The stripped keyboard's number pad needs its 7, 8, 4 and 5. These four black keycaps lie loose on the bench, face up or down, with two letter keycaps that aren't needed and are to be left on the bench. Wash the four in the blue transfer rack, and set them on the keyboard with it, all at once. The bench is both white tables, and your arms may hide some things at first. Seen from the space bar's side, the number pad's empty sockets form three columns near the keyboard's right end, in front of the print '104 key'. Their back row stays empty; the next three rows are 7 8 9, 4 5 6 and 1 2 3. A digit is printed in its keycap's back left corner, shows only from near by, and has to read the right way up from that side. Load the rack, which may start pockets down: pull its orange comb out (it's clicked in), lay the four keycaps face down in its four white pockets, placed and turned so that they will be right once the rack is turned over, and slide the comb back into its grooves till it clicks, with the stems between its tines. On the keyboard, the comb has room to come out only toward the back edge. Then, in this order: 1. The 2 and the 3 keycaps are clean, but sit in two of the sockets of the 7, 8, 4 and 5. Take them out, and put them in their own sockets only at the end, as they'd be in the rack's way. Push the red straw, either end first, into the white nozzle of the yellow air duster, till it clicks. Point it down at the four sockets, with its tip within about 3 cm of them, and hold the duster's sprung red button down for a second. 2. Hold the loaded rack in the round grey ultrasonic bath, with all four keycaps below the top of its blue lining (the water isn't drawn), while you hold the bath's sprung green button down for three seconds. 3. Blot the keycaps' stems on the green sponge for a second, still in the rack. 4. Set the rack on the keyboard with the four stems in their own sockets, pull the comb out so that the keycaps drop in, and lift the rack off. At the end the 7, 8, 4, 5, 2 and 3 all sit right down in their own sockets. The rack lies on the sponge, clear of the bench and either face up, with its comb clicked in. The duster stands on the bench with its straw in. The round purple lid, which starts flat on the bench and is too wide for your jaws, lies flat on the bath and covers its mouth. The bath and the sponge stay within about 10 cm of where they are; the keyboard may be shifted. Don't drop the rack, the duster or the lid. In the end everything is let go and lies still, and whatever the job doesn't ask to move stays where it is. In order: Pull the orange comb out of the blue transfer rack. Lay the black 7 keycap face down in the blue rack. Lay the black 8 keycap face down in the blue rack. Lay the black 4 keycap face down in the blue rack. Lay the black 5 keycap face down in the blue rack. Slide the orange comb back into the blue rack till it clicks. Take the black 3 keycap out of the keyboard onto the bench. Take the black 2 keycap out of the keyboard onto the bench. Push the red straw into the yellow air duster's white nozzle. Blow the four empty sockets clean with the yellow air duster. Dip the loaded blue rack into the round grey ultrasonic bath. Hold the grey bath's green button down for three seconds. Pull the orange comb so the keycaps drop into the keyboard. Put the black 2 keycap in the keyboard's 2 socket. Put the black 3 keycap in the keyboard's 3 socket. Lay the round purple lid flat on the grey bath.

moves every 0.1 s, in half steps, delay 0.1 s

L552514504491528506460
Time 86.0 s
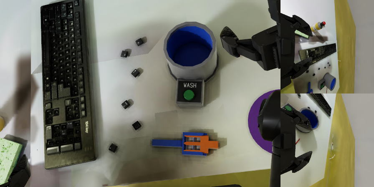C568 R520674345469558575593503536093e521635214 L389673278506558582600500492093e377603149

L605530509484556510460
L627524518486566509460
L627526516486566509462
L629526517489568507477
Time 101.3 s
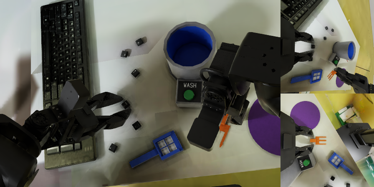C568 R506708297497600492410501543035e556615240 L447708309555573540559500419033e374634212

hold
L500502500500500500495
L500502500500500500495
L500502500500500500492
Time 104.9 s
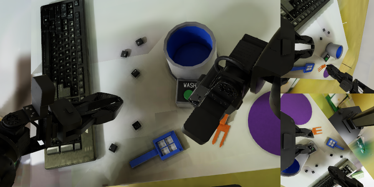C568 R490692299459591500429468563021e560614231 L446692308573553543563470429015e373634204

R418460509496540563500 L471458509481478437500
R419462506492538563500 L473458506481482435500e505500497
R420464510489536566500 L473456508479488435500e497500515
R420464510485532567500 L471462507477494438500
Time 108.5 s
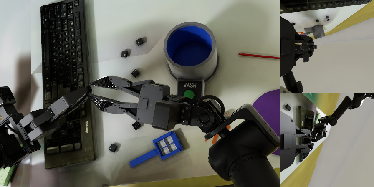C568 R436672308404504528524463590018e528633226 L435671309587475543492407464015e374634216

R497500497500498502492
R498502499500500500493
R496500499500500500494
R498498499500500500495
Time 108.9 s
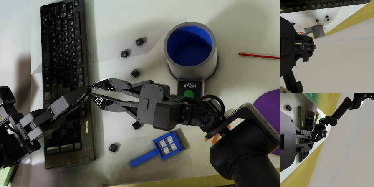C568 R435672308404504527524462590008e528633226 L435671309587475543492407464015e374634216

R498498500498500500495
R498498500500500500495
R498498499500500500495
R500498498500500500506
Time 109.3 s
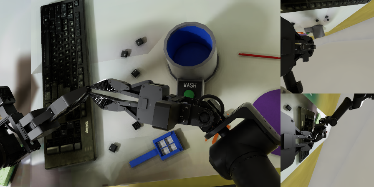C568 R435672308404504527523463590008e528633226 L435671309587475543491407464015e374634216

R500498498
R500500500
R498500500
hold
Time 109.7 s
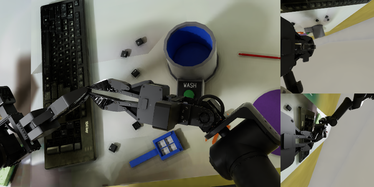C568 R436672308404504527523462590008e528633226 L435671309587475543491407464015e374634216

hold
hold
L500502500500500500517
L500502500500500500517
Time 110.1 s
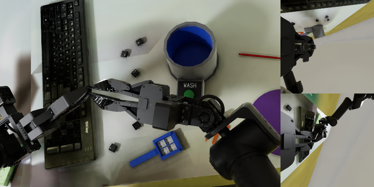C568 R435672308404504527523463590008e528633226 L435671309587475543492407464018e374634216

L500500500500500500514
L500498502502500500506
hold
hold
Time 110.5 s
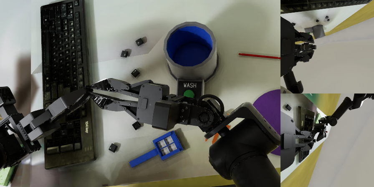C568 R435671308404504527524463590008e528633226 L435671308587475543492407464032e374634217

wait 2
R511500495 L485498506
R521500493 L471498507
R542498484508498490500 L461500509
R554494477516494480500 L460502511
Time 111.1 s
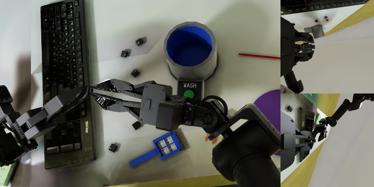C568 R440671306404508526520458589008e535631223 L430671310587474543491408463032e373633218

R554484475528490461500 L475502508
R543478474539486446500 L491500504
R538466471545482445500 L498500500
R536472469545480445500
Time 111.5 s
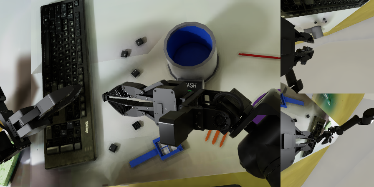C568 R450668301410538523491433574008e548624218 L428671311587475543491408463032e371633220

R536482467541474445500
R534490468539472446500 Le487496499
R536502471537468446500 Le487496499
R534510468532462445500 L498506499
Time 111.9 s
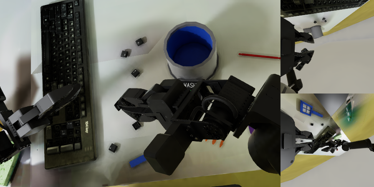C568 R456668295424562520454428552008e557618219 L428670311587474543491408463032e371632220

R534520471529458446500 L498502499
R533524472527456449500
R535538475523454448500
R533546474517450449500
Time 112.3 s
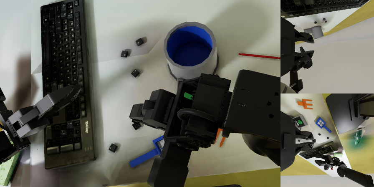C568 R464675289449585513417447518008e560615228 L428671310587475543491408463032e370632220

R534556478513448450500
R534564478511446450500
R532570478508446453500
R532574478503446452500
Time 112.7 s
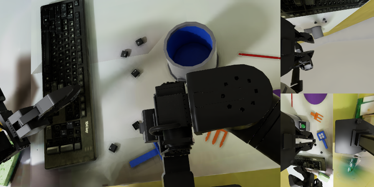C568 R473690282484599505405486474008e553617241 L428671310587475543491407463032e370632220

R525572484502458463500
R514568491503472477500
R511544495501488487500
R503520495
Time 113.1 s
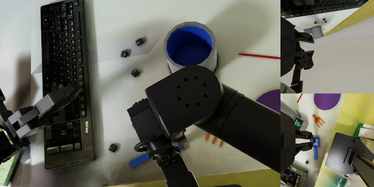C568 R476701280498600505409500458008e546620247 L427671310587475543491407463032e370632220

R502506501
R502502500
hold
hold
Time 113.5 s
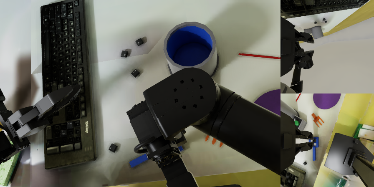C568 R476702280498600505409500458008e545620247 L427671310587475543491407463032e370632220

R499502502
R499504502500498500500
R499506502
R500508502
R500510502
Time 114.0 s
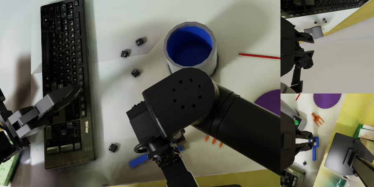C568 R475703281498600505410500457008e545620247 L427671310587475543491407463032e370632220

R502510501
R502506500
hold
hold
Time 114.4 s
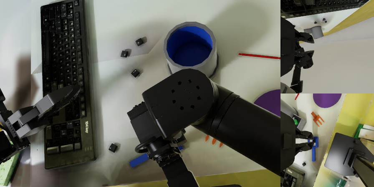C568 R475704281498600505410500457008e545621247 L427671310587475543491407463032e370632220

hold
R500500498500498500514
R500500500500498500505
hold
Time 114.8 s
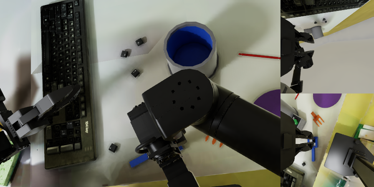C568 R475704280498600505410500457015e545621247 L427671310587475543491407463032e370632220

hold
hold
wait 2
R500490500
R500478500
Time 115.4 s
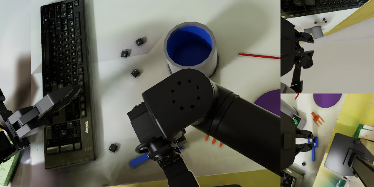C568 R475704280498600505410500456013e545620248 L427671310587475543491407463032e370632220

R500454502
R503436505
R501458506
R501486506
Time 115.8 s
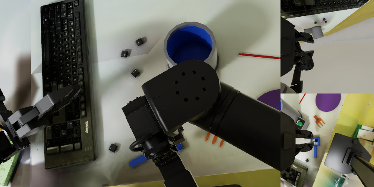C568 R475694281497600505410500456013e546619248 L427671310587475543491407463032e370632220

R502498501
hold
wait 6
L520522516511492530500
L540542532523484562500
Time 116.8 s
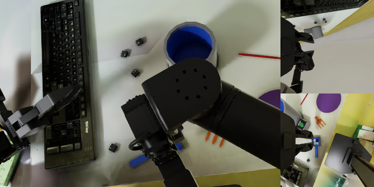C568 R475694281498600505410500456013e547619248 L429674312588483545502408461032e370632217

L548538532528486569500
L552534529528492567500
L554536531528498567500
L557536532526502570500
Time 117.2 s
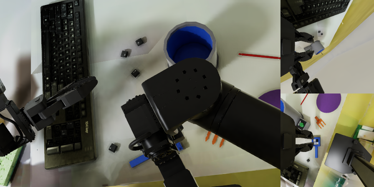C568 R475694281498600505410500456013e547619248 L437684320583521552550432447032e371633211

L559536532524508570500
L561534531523514571500
L559534534518520570500
L559534534516522570500
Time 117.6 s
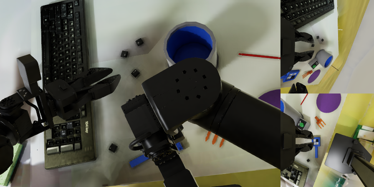C568 R475694281498600505410500456013e547619248 L447696327563558552572481434032e374633219

L549538528514518552500
L545544516508516533500
L519540504500508518500e512494534
L511510502e500496516
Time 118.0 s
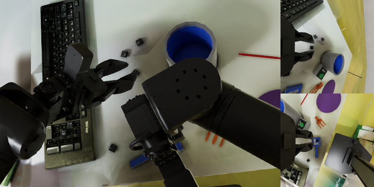C568 R475694281498600505410500456013e547619248 L453703331553568550569500427032e378633228

hold
hold
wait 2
L500516498
L499532496500498500500
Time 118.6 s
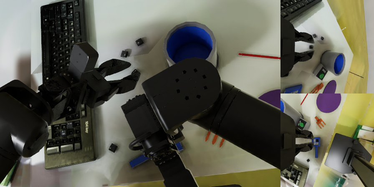C568 R475694281498600505410500456013e547619248 L453704331553568550569500427032e378632229

L501530496
L504518493
L503504497
L504500499
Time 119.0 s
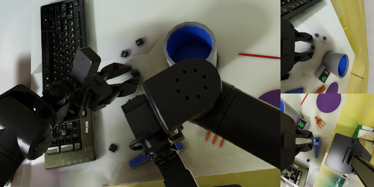C568 R475694281498600505410500456013e547619248 L453708330552569550569500428032e379632229

L504500499502500500495
L504500499502500500495
L505502497500500498492e495498505
L504500499500500498492e493496506
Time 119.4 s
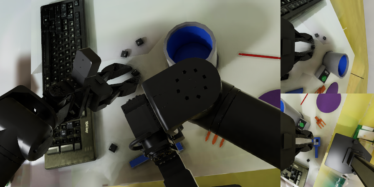C568 R475694281498600505410500456013e547619248 L453708330553568551570500428027e379632229

L498500500500502502492
L500502500500502502492
L501502498500500500492
L500502498500500500492
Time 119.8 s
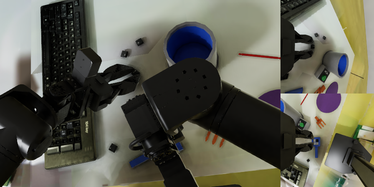C568 R475694281498600505410500456013e547619248 L453708330553568551569500428018e378632230

L500502498500500500493
L500502500500500500494
L500502500500500500495
L500502498500500500495
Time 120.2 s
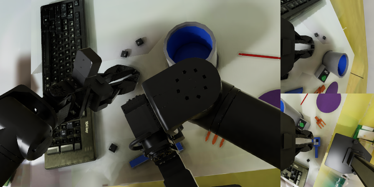C568 R475694281498600505410500456013e547619248 L453708330553568551569500428015e378632230

L500502498500500500506
hold
hold
hold
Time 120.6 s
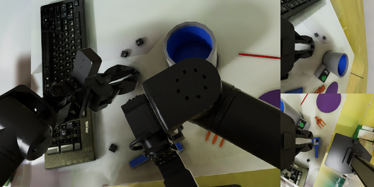C568 R475694281498600505410500456013e549617246 L453708330553568551569500428015e378632230

R490474510496522526506 L500490498
R480446519492542553506 L500480498
R487436525489548560505 L500448498500498492500
R487438522487548558500 L499422496498496482500
R487438522482546557500 L491408486499490459500
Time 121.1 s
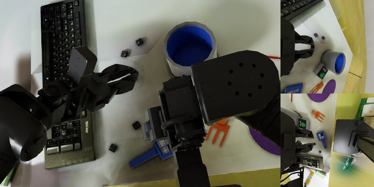C568 R469681286457590505410458489019e560612238 L453700328556566550570495429015e375632225

R486440518479542558500 L486402475498486439500
R487442522473540560500 L473414463492486432500
R488444521466536559500 L473410465492488430500
R489444523463532560500 L474410467490492430500
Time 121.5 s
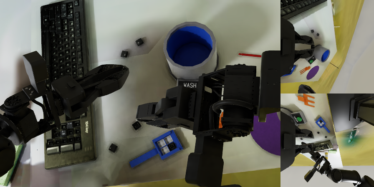C568 R465667290423564507439424523019e566608229 L451679322577534554564458435015e370633212

R485442524461528560500 L476412467488496429500
R483444524458522559500 L474412469486502431500
R481442525457518561500 L476412469484506432500
R482442527455512562500 L477410470484512432500
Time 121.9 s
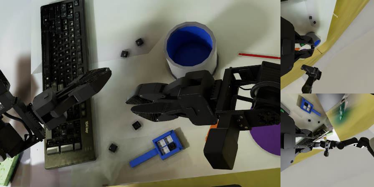C568 R461652295403525507483418554019e562612229 L447660314586496550531426441015e370633205

R481444525452506560500 L480412468484516432500
R475450526456502557500 L479412470485518434500
R469456524457500553500 L481410470485522434500
R448478522473500533500 L488448484491514463500
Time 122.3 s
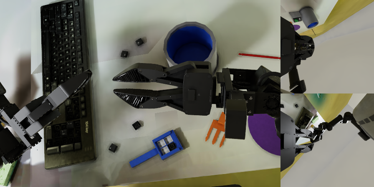C568 R457639301402483509518441579019e552620235 L443641306581458540481415450015e370633205

R431498520487498515500 L498486500500502492500
R456496512496500507500 L500496502
R484498504 L500496500
hold
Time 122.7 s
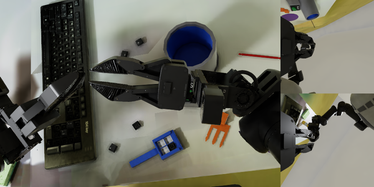C568 R448638303403477510521446582019e544624239 L443639306580456540478416451015e371633207

hold
L502496500
L502496501
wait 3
R484504504
R469506507
R473502506
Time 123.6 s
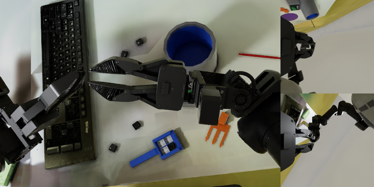C568 R445640304403478510521446582019e543625239 L443639306580455540478416450015e371633207

R485498506
R495500505
R499498502
R500498502500498500495
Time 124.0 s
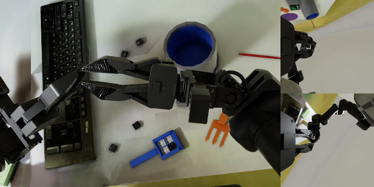C568 R443640304403478510521447582019e541626240 L443639306580455540478416450015e371633207

R500498500500498500495
R498498500502498500492
R498500499502498500493
R498500499500500500494
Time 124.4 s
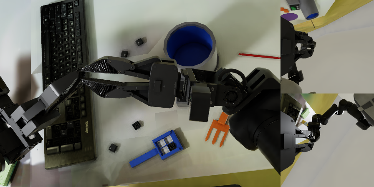C568 R443640305403478510521446582010e541626240 L443639306580455540478416450015e371633207

R498500499500500500495
R500498498500500500495
R500498498500498500495
R500500498500498502495
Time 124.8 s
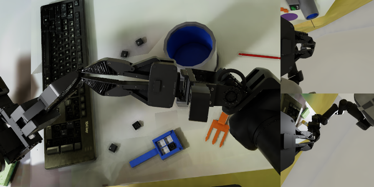C568 R443640305403477510521446582008e540626240 L443639306580455540478416450015e371633207

R500500498502500501506
hold
hold
hold
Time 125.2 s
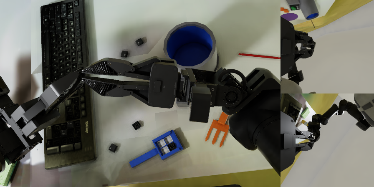C568 R444640305403477510521446581008e540626240 L443639306580455540478416450015e371633207

hold
L498500500498500500517
L498500500498500500517
L498500499500500500514
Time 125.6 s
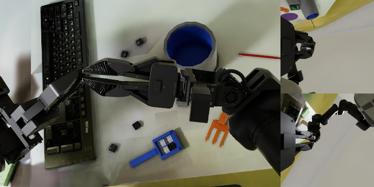C568 R443640305403477510521446581008e540626240 L443639306580455540478416451029e371633207

L500502498500500500506
hold
hold
hold
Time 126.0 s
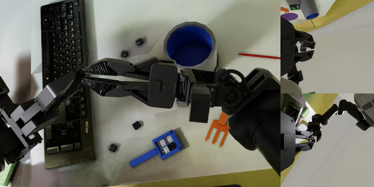C568 R444639304403477510521446581008e542625239 L443639306580455540477416451032e370633207

hold
R509498496 L484502504
R521498493 L471502509
R542508486487504489500 L462502513
R553518480477506479500 L462502513
R551530470461512466500 L478502509
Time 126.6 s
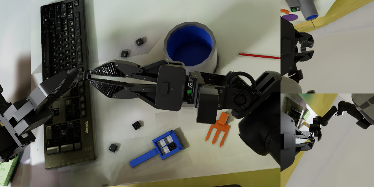C568 R450641303402485514520452585008e551619235 L437640307580455540477416451032e369633208

R536542469447518457500 L491500504
R531542458445520455500
R527546457445522455500
R527554457447528457500
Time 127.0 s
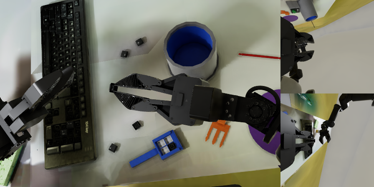C568 R458653298408527529526483595008e572600228 L436640308580455540478416451032e368632209

R526558461449532458500
R524568464452538460500
R524568470456542461500
R522574472460546462500
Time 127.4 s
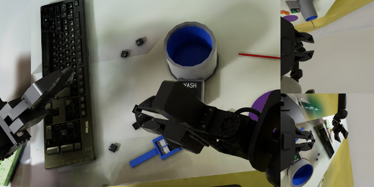C568 R467673290439570536556507582008e573597228 L436640308580455540478416451032e368632209

R522580480465552463500
R520590481469556464500e404636477
R521596485471558464500e381636466
R514594482478546474500
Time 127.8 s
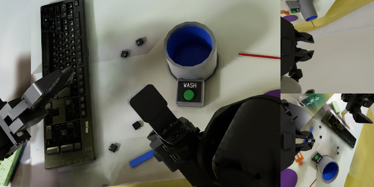C568 R472690286473589536583503555008e561613226 L436640308580455540478416451032e368632209

R509588488484530483500
R510558490491514490500
R501526496497504497500
R502508501
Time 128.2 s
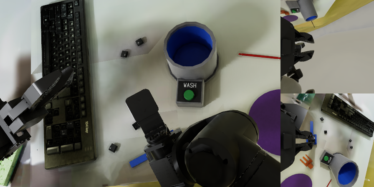C568 R474701285485593533590499543008e550624223 L436640308580455540478416451032e368632209

hold
hold
hold
R499502502500498500500
R497504505
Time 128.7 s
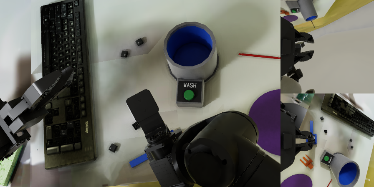C568 R473702285484593533590500544008e550624223 L436640308580455540478416451032e368632209

R501502504
hold
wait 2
R500500500500498500500
hold
